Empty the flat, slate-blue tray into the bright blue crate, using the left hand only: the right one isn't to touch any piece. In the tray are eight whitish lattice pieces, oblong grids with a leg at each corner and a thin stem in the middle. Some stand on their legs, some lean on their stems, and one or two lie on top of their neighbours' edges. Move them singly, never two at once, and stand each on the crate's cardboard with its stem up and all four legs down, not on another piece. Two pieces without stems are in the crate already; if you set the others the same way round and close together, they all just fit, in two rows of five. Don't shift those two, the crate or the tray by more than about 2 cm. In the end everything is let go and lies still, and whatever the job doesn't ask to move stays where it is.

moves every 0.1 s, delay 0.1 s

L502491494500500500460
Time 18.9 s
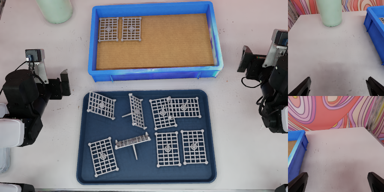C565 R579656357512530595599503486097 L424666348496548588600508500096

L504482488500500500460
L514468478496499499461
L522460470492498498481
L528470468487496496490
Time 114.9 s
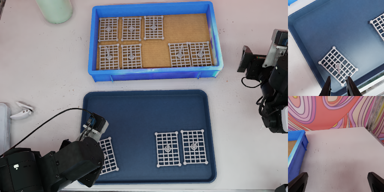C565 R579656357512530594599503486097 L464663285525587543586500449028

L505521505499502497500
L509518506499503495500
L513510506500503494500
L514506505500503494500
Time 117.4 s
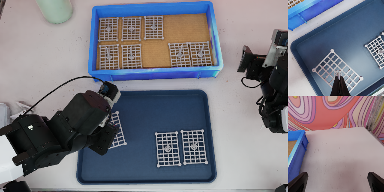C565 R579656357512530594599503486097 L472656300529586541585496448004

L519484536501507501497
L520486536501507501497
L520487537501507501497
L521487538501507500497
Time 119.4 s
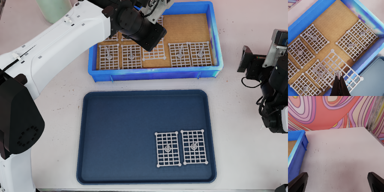C565 R579656357512530594599503486097 L502644359535586537572501431004

L506512511
L504511508
L503511506
L503511504
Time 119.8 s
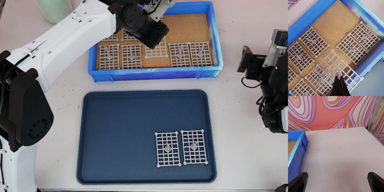C565 R579656357512530594599503486097 L503647362535586536572500430004

L503513504
L503513505
L503511505
L503509504
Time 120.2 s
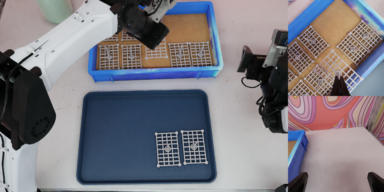C565 R579656357512530594599503486097 L503649362535587536572500430004

L503507503
L503507503
L503507503
L503507503
L502506502
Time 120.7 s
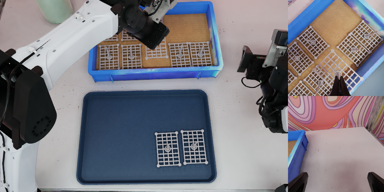C565 R579656357512530594599503486097 L504650363535587535572500430004

L502502502
L501498502
L501497502
L501498501
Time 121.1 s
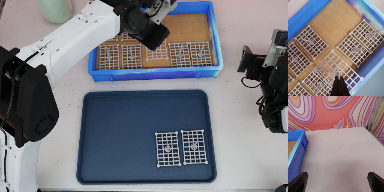C565 R579656357512530594599503486097 L504651363535587535571499430004

hold
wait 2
L499509500
L498518500
L498526500500499501497
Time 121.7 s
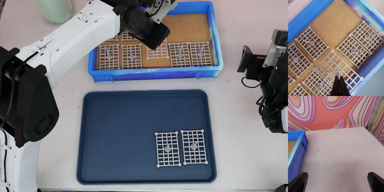C565 R579656357512530594599503486097 L505651364536586536571500430004

L497530497
L498525498
L498518500
L498517499
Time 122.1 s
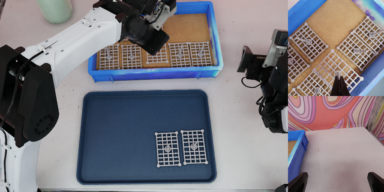C565 R579656357512530594599503486097 L504657363535586536571500430004

L498517499
L497519497
L496520497
L496520497498499502497
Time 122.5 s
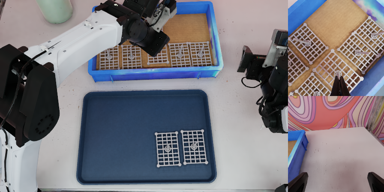C565 R579656357512530594599503486097 L505659364536586537571500430004

L496520496498499502497
L496518496498499502497
L496515496498499502497
L496512496
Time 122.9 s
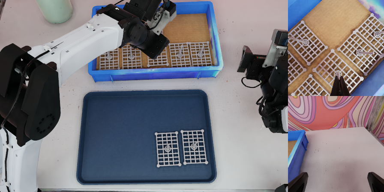C565 R579656357512530594599503486097 L505662364536586537571500430004

L496511496
L496511496498499502497
L495511495498499503497
L496510496498499503497
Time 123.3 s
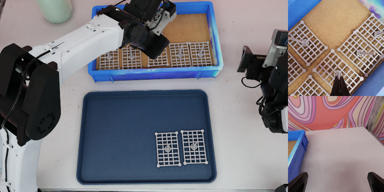C565 R579656357512530594599503486097 L505663364536586537571500430004

L497507497
L498504498
L499502498
L499500499
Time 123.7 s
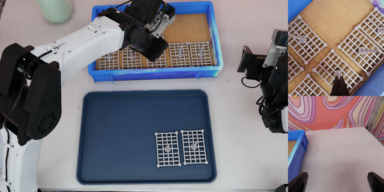C565 R579656357512530594599503486097 L504665363535587535572500430004

hold
hold
L499500499500500500526
L499500500500500500526
L499499500500500500518
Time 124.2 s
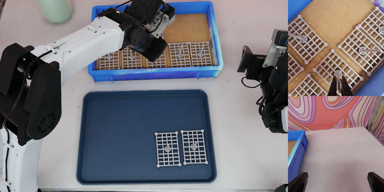C565 R579656357512530594599503486097 L504665363534587536572500430019

L501498500
L501498500
hold
L499489498
L498479495
L496464484502500499500
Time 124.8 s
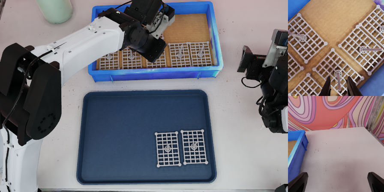C565 R579656357512530594599503486097 L503666363533588535572500430028

L496447476505499496500
L498442466508498494500
L502446461509498493500
L505460461508497493500
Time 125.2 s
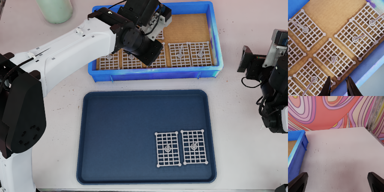C565 R579656357512530594599503486097 L500657354533587536572501431028

L507476463508496493500
L507485464508495492500
L508486465509495492500
L510484467510495490500
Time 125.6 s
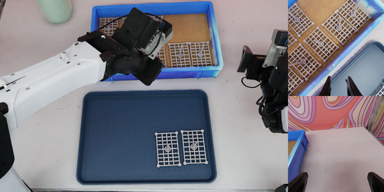C565 R579656357512530594599503486097 L501654339535585539573501431028

L512484469512494489500
L512486470512494489500
L512489470512494489500
L512490471512493488500
